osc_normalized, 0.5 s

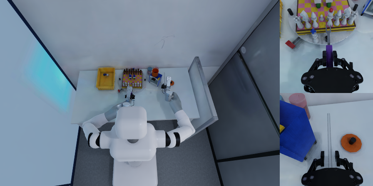R 617 -304 49, 82 -5 -58, -6 -100 0, 26. L 477 42 103, 81 -9 -58, -11 -99 0, 16. Camera -175 -29 1339, 47 -1 -88, 0 -100 1

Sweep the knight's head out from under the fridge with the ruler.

[0.000, 0.000, 0.000, 0.000, 0.000, 0.000, 0.25, 0.015, -0.012, 0.008, -0.001, 0.001, -0.002, 0.99]
